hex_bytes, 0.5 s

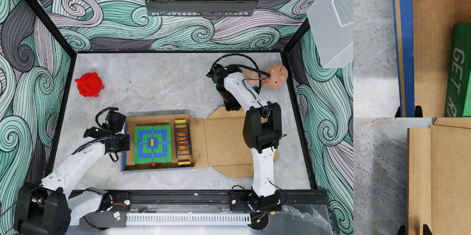R 276 842 364, 51 86 -10, 6 -16 -99, 15. L -233 843 188, -2 99 13, 100 1 6, 9. Camera 893, 0 94 35, 100 0 0

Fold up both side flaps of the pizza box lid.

83B86D800AF883C9AFFBB800800800800800800FFF
